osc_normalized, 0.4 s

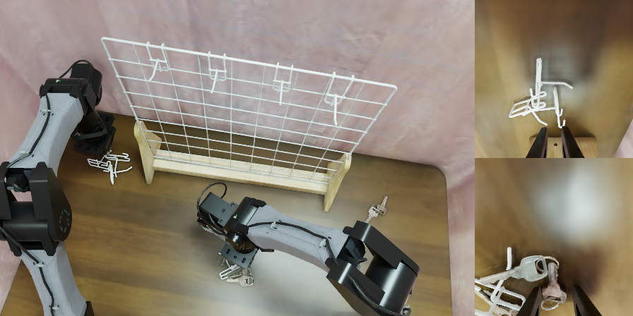R 188 -25 15, -1 -1 -100, 86 -50 -1, 34. L 421 313 73, -1 0 -100, 98 -17 -1, 16. Camera 16 2 947, 40 -1 -92, -1 -100 1

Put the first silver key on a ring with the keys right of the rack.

[0.001, -0.003, -0.002, -0.006, -0.001, 0.004, 0.49, 0.000, 0.000, 0.000, 0.000, 0.000, 0.000, 0.62]
